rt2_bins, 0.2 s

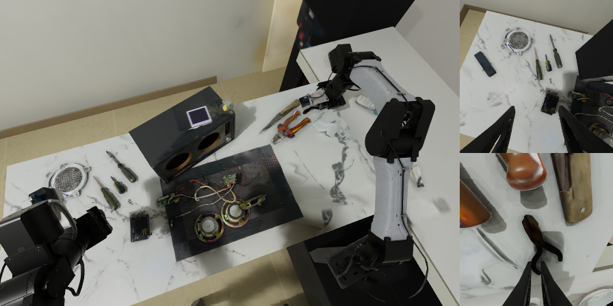R 494 -490 13, 12 -2 -99, 98 -15 13, 16. L 367 318 177, 55 9 -83, 16 -99 -1, 67. Camera 171 40 720, 37 -17 -91, -41 -91 0

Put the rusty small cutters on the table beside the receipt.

0 129 127 140 127 125 128 186 128 128 128 128 128 128 74
